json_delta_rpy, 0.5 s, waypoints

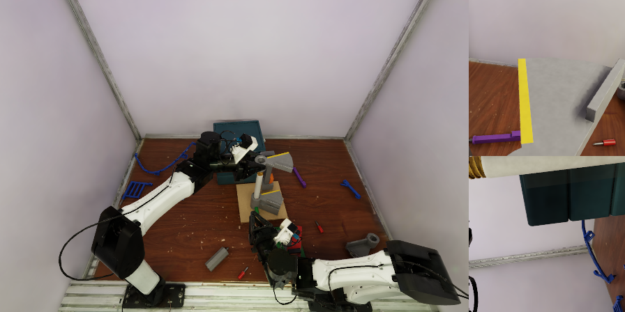R 193 -23 208, 95 32 -7, -10 9 -99, 21. L 338 -41 310, 20 -96 -19, -98 -21 2, 42. Camera -110 35 874, 64 1 -77, 2 -100 0

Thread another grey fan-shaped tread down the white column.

{"right": {"position": {"x": 0.2, "y": -0.7, "z": -0.6}, "rotation": {"roll": 0.3, "pitch": 0.0, "yaw": -0.8}, "grip": 0.20}, "left": {"position": {"x": -0.7, "y": -4.3, "z": 4.4}, "rotation": {"roll": -0.8, "pitch": -1.1, "yaw": -1.1}, "grip": 0.00}}
